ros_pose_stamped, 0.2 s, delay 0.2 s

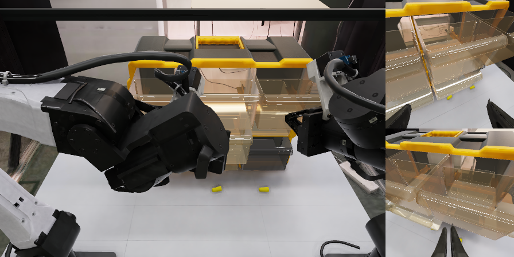R 143 -120 267, 86 38 -35, 38 -92 -6, 3. L 118 48 250, 83 -38 -40, -40 -92 6, 92. Camera -259 55 553, 79 0 -61, 1 -100 0
right_pose: {position: {x: 0.1431, y: -0.1200, z: 0.2666}, orientation: {x: -0.809, y: -0.142, z: -0.553, w: 0.137}}
right_gripper: {position: 0.0031}
left_pose: {position: {x: 0.1180, y: 0.0478, z: 0.2500}, orientation: {x: 0.824, y: -0.153, z: 0.529, w: 0.135}}
left_gripper: {position: 0.0918}

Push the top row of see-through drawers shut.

right_pose: {position: {x: 0.2155, y: -0.1208, z: 0.2640}, orientation: {x: -0.814, y: -0.104, z: -0.568, w: 0.068}}
right_gripper: {position: 0.0034}
left_pose: {position: {x: 0.2038, y: 0.0544, z: 0.2599}, orientation: {x: 0.818, y: -0.081, z: 0.567, w: 0.048}}
